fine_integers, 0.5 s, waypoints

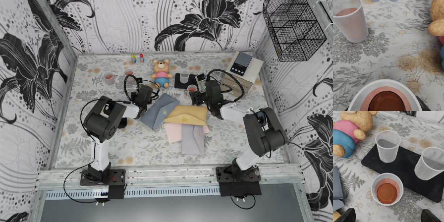R 408 -151 99, 76 30 -58, 37 -93 0, 76. L 446 147 33, 81 8 -58, 9 -100 -1, 58. Camera -166 21 995, 46 -1 -89, -3 -100 0
40771,-15057,9922,-26099,-4989,-13366,7572,44594,14738,3289,-27503,-1213,-14080,5831

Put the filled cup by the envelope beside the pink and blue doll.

40706,-15122,9827,-26122,-4930,-13309,7616,44394,14743,3489,-27632,-1023,-14026,4786
